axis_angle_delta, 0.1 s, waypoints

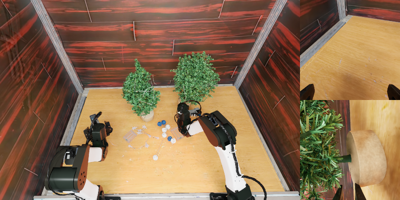R 552 -149 50, 97 -15 -20, -20 4 -98, 17. L 377 369 86, 83 41 -37, 42 -91 -5, 91. Camera -122 47 879, 65 1 -76, -1 -100 -3

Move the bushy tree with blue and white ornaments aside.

right position: -1.6 -0.7 -0.5; rotation: -0.15 0.23 0.96 5.6; gripper: 2.3
left position: 0.0 0.0 0.0
